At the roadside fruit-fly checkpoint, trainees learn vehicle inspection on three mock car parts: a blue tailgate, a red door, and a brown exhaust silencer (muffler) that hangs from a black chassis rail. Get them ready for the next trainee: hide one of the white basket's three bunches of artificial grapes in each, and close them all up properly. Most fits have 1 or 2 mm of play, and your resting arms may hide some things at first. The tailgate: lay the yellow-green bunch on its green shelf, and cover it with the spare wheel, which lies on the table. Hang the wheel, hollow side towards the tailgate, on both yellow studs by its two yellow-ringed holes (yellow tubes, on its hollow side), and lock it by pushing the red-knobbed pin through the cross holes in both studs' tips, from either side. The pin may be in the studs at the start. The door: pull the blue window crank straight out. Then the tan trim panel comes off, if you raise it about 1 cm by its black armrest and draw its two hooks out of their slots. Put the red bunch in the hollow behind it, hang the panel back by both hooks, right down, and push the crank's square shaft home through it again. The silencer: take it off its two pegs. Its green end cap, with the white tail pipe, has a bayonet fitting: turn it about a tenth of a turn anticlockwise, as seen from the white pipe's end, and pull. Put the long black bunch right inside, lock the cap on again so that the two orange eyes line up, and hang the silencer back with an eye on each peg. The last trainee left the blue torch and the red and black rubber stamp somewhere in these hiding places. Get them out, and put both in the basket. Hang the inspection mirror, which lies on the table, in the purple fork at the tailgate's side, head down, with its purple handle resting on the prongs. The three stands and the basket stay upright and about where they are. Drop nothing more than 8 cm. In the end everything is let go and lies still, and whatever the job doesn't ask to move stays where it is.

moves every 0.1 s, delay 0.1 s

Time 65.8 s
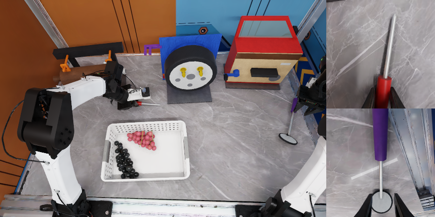C560 R621667338496599484588496453034 L460681362542588524516519403023

L507498506496469473500
L506499504495469474500
L505499504496477481500
L504499505497486488500
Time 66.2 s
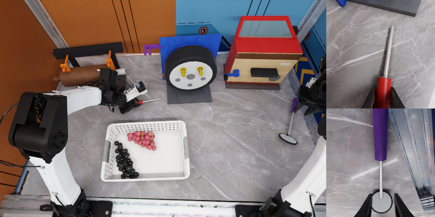C560 R621667338496599484588496453034 L461681362552579533543509410023

L502499504498492493500
L501498503500496496500
L501498503501497497500
L501498503501498498500
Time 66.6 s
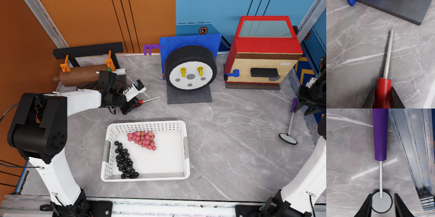C560 R621667338496599484588496453034 L462681363554576535551504414023

L500498503501499498477
L500498502501499499477
L500499502501500500483
L501498502501500500483
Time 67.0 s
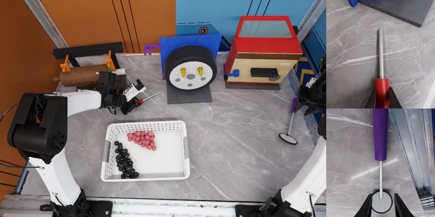C560 R621667338496599484588496453034 L462681363555576536552503415018

L500498502501500500483
L500498502
L500498502
L500498502
L500498502
L500499502
L500499502
L500499502
L500499502
L500499502
L500499502
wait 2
L501479501502501500490
L501459501504502500490
L500441499515505501490
L498424498526509502490
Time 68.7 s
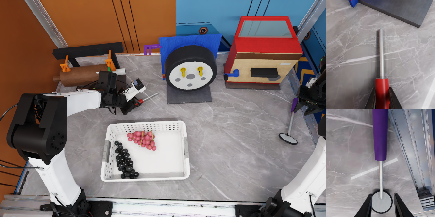C560 R621667338496599484588496453034 L462677363555575537551504414018

L498422494536513504490
L499432489539515507490
L504446487540517510490
L508452488540519512490
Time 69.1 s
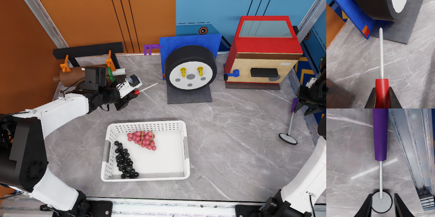C560 R621667338496599484588496453034 L461657359558562553540535415018

L513453494542519515490
L517451498544519516490
L520455510545518516490
L519459521546517515490
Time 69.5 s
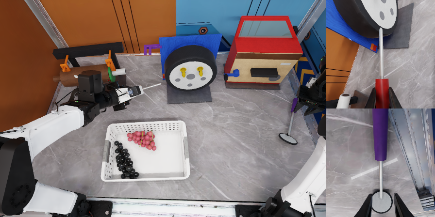C560 R621667338496599484588496453034 L466648357562549562518568429018

L520466530545515513490
L523474534543513512490
L531477525533510508490
L537471516525507504490
